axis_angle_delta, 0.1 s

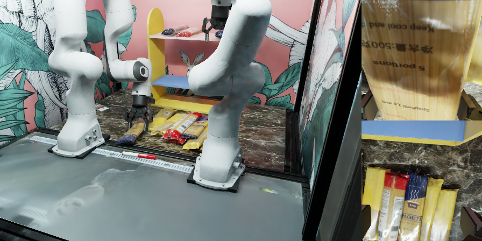R 383 -183 408, 9 6 -99, 4 -100 -5, 85. L 151 126 22, -47 -8 -88, 7 -100 5, 70. Camera -897 -459 598, 86 30 -41, 33 -94 0

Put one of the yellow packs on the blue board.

right gripper: 8.5
left position: 0.1 -0.1 0.8; gripper: 3.1
